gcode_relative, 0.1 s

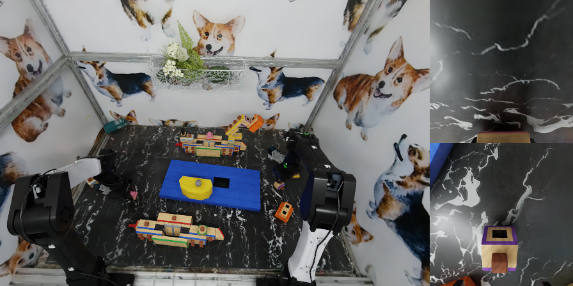R 386 -351 83, -1 0 -100, 49 -87 0, 52. L 319 303 21, 4 -28 -96, 100 -4 5, 31. Camera -49 -51 803, 65 0 -76, 2 -100 2

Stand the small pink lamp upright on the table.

T1 G91 G1 X0.0 Y0.0 Z0.0 A0.0 B0.0 C0.0 S51.4
T2 G91 G1 X0.5 Y0.1 Z0.0 A-0.2 B0.0 C0.1 S0.0
